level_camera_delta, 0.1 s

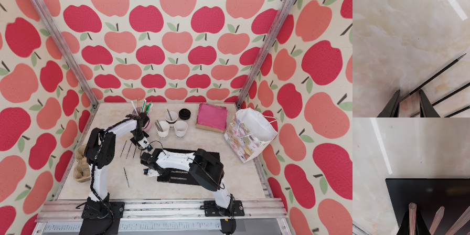R -36 871 268, 19 98 -2, 9 0 100, 7. L -209 875 467, 6 100 -8, -72 -1 -69, 25. Camera 890, 1 78 63, 100 -1 0

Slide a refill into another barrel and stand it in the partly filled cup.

R499501500500501501493 L501503499500500500493
